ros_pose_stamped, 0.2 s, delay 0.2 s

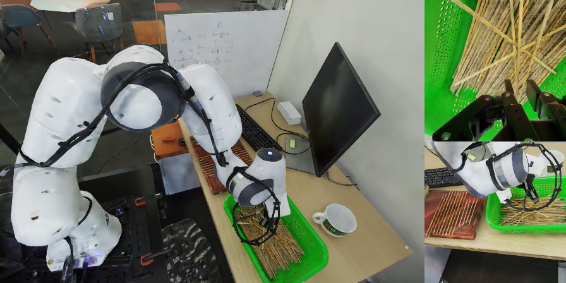R 595 -141 115, 16 -28 -95, 87 50 0, 24. Camera 249 -327 875, 25 62 -74, 95 -31 6
pose: {position: {x: 0.5954, y: -0.1415, z: 0.1148}, orientation: {x: 0.494, y: 0.854, z: -0.081, w: 0.141}}
gripper: {position: 0.0237}

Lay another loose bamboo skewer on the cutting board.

pose: {position: {x: 0.6015, y: -0.1481, z: 0.0935}, orientation: {x: 0.493, y: 0.855, z: -0.081, w: 0.142}}
gripper: {position: 0.0239}
